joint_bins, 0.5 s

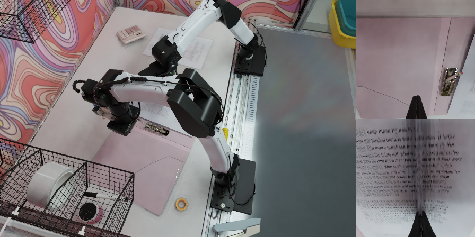R joints 51 131 106 -67 1 60, 275 31 36, -1 -4 -100, -16 -99 4, 2. L joints -10 112 91 -70 0 0, 361 238 96, -2 0 -100, -18 -98 0, 0. Camera 101 560 810, 13 -49 -86, -97 -25 0

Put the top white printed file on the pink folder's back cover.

131 141 151 119 127 131 0 128 128 128 128 128 128 0
